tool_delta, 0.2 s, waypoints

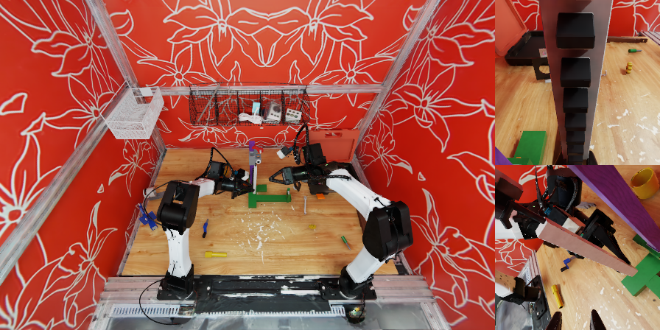R 95 652 486, -90 42 10, 39 70 59, 20. L 10 775 521, 96 26 0, 0 0 -100, 15. Camera 881, -1 76 65, 100 1 0

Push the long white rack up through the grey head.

R500500499500500500499 L523580546524476535485
